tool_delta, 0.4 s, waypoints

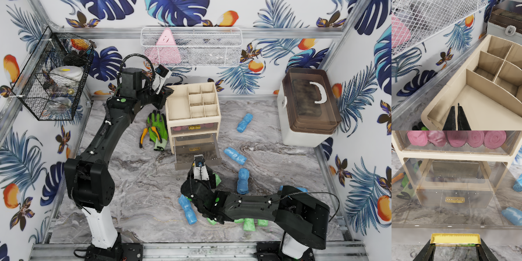R 20 819 377, -10 39 92, 99 -4 13, 47. L -93 649 616, 64 44 63, 69 4 -72, 5. Camera 944, 1 83 56, 100 -1 0

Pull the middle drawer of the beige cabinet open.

R504503486501501501535 L474503507499492494501
